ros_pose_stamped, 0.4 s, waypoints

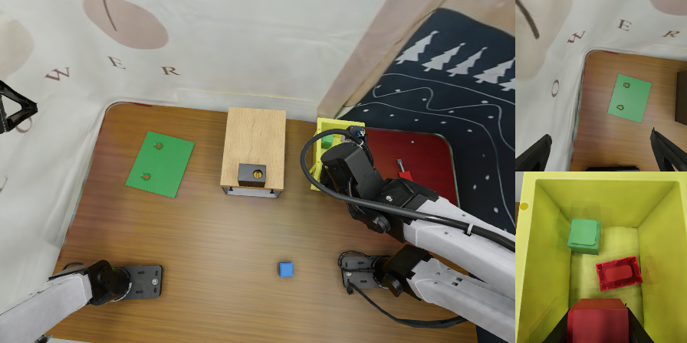R 247 -211 51, 57 -7 -82, -14 -99 -1, 43. L 271 350 316, 48 0 -88, -1 -100 0, 92. Camera 85 -3 609, 27 -3 -96, -4 -100 2
right_pose: {position: {x: 0.2472, y: -0.2112, z: 0.0514}, orientation: {x: 0.951, y: -0.069, z: 0.299, w: 0.017}}
right_gripper: {position: 0.0431}
left_pose: {position: {x: 0.2711, y: 0.3496, z: 0.3157}, orientation: {x: 0.969, y: -0.005, z: 0.246, w: 0.001}}
left_gripper: {position: 0.0918}

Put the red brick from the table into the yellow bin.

right_pose: {position: {x: 0.2398, y: -0.2163, z: 0.0422}, orientation: {x: 0.954, y: -0.062, z: 0.291, w: 0.025}}
right_gripper: {position: 0.0581}
left_pose: {position: {x: 0.2711, y: 0.3496, z: 0.3158}, orientation: {x: 0.969, y: -0.005, z: 0.246, w: 0.001}}
